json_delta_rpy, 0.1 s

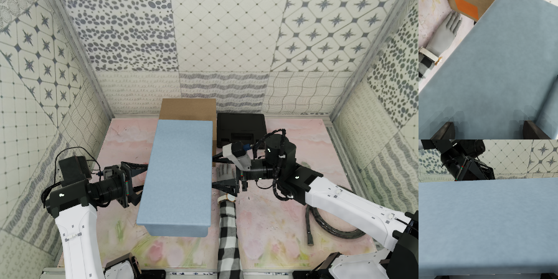R 229 52 312, 2 99 -15, 100 -2 2, 80. L 224 242 290, 56 -74 -37, 54 -2 84, 60. Camera -114 65 875, 63 0 -77, 0 -100 0

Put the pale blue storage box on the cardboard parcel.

{"right": {"position": {"x": -0.2, "y": 0.0, "z": 12.1}, "rotation": {"roll": 0.8, "pitch": -0.4, "yaw": 0.3}}, "left": {"position": {"x": -0.9, "y": -0.3, "z": 10.5}, "rotation": {"roll": 0.0, "pitch": -0.2, "yaw": 0.2}}}
